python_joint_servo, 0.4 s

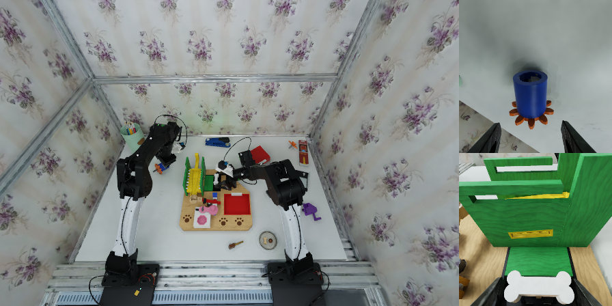R joints 20 130 76 1 -59 -47, 399 -5 51, 0 91 -41, 100 -1 -3, 68. L joints -11 144 135 -81 -21 34, 489 275 80, 7 36 -93, -69 -66 -30, 61. Camera -127 -60 887, 64 -1 -77, -1 -100 0
right.servo_j([0.352, 2.262, 1.322, 0.016, -1.035, -0.812])
right.gripper.move(0.068)
left.servo_j([-0.184, 2.518, 2.356, -1.412, -0.368, 0.588])
left.gripper.move(0.061)

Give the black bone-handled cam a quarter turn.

right.servo_j([0.421, 2.223, 1.553, -0.495, -0.723, -0.976])
left.gripper.move(0.062)
